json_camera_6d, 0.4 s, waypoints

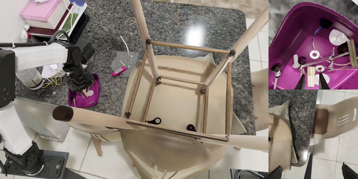R 491 -74 481, 8 4 100, 100 6 -8, 92. L -217 4 822, 0 51 86, 77 -55 33, 20. Camera 707, -5 -53 -84
{"right": {"position": [0.491, -0.074, 0.481], "rotation": [0.059, -0.997, 0.040, 0.995, 0.055, -0.081], "gripper": 0.092}, "left": {"position": [-0.217, 0.004, 0.822], "rotation": [-0.636, -0.665, 0.393, 0.772, -0.545, 0.327], "gripper": 0.020}}

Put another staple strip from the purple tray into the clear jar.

{"right": {"position": [0.491, -0.074, 0.481], "rotation": [0.059, -0.998, 0.039, 0.995, 0.055, -0.081], "gripper": 0.092}, "left": {"position": [-0.218, 0.006, 0.824], "rotation": [-0.617, -0.677, 0.400, 0.787, -0.529, 0.318], "gripper": 0.019}}
